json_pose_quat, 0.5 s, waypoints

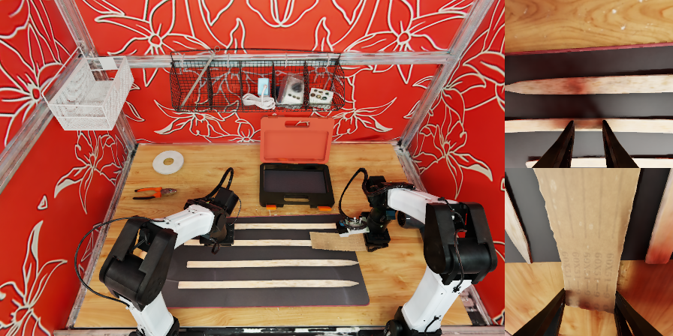R 289 -300 17, -7 -3 -100, 100 -6 -7, 57. L 294 180 20, 20 0 -98, -2 -100 -1, 37. Camera -124 69 875, 65 0 -76, -1 -100 -1
{"right": {"position": [0.289, -0.300, 0.017], "rotation": [0.016, -0.727, -0.686, 0.035], "gripper": 0.057}, "left": {"position": [0.294, 0.180, 0.020], "rotation": [0.003, -0.995, 0.009, -0.100], "gripper": 0.037}}

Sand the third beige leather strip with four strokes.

{"right": {"position": [0.285, -0.305, 0.021], "rotation": [0.010, -0.722, -0.691, 0.033], "gripper": 0.042}, "left": {"position": [0.289, 0.182, 0.010], "rotation": [0.007, -0.996, 0.013, -0.094]}}
